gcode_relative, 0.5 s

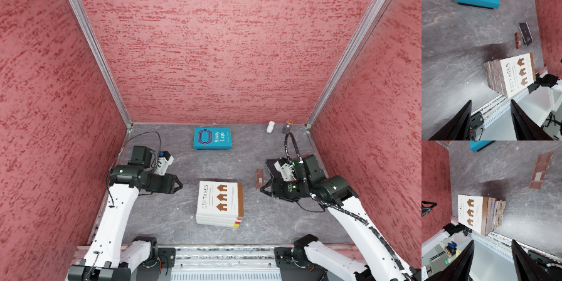R 177 -155 240, 29 54 -79, 5 -83 -55, 58. L 204 203 232, 27 -52 -81, -27 -85 46, 62. Camera -139 71 925, 63 -1 -77, 0 -100 1

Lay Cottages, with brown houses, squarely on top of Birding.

T1 G91 G1 X0.2 Y0.1 Z0.1 A0.0 B-0.2 C-0.2 S57.0
T2 G91 G1 X0.4 Y0.6 Z-0.1 A-0.3 B0.3 C0.4 S60.4
